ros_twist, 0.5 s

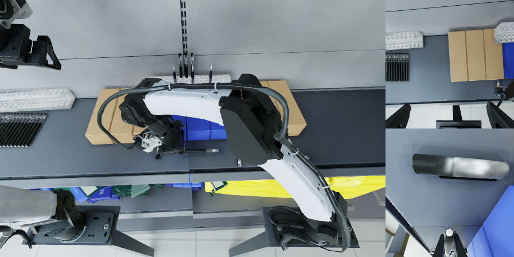R 224 39 24, 6 -32 -95, 100 2 5, 10. L 276 354 302, 46 1 -89, -1 -100 -2, 92. Camera -84 0 557, 59 0 -80, 1 -100 0

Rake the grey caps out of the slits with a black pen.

right_twist: {linear: {x: 0.000, y: 0.000, z: -0.001}, angular: {x: 0.00, y: 0.00, z: 0.00}}
right_gripper: {position: 0.000}
left_twist: {linear: {x: 0.000, y: 0.000, z: 0.000}, angular: {x: 0.00, y: 0.00, z: 0.00}}
left_gripper: {position: 0.092}
